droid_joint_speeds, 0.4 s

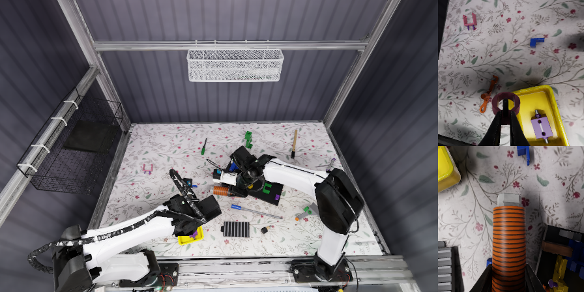R joints 40 106 75 -39 -16 -35, 284 5 78, 6 43 -90, 98 -20 -3, 36. L joints -61 68 51 -70 -40 -56, 185 197 144, 58 29 -76, 4 -94 -33, 11. Camera -123 62 872, 63 -1 -78, -2 -100 0

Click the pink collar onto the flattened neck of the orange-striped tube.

[0.08, 0.42, 0.36, 0.03, -0.19, -0.13, 1.00, 0.00, -0.01, 0.00, 0.01, -0.01, 0.01, 1.00]
